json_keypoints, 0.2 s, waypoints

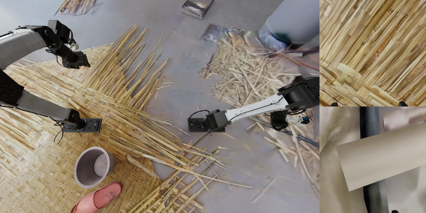R 0 -864 23, -48 -46 -75, -85 45 26, 32. L 328 363 222, 24 6 -97, 20 -98 -1, 59. Camera -128 -91 746, 36 0 -93, 0 -100 0
{"right": {"points": [57.0, -808.7, 113.1, 22.0, -875.9, 16.5, -22.4, -852.3, 30.2]}, "left": {"points": [299.1, 356.0, 337.9, 335.5, 324.0, 221.2, 319.5, 401.7, 221.9]}}

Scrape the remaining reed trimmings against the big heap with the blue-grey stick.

{"right": {"points": [56.0, -802.4, 107.1, 14.1, -864.5, 12.9, -3.7, -857.0, 18.0]}, "left": {"points": [298.8, 356.0, 338.2, 335.4, 323.6, 221.6, 319.2, 401.7, 222.1]}}
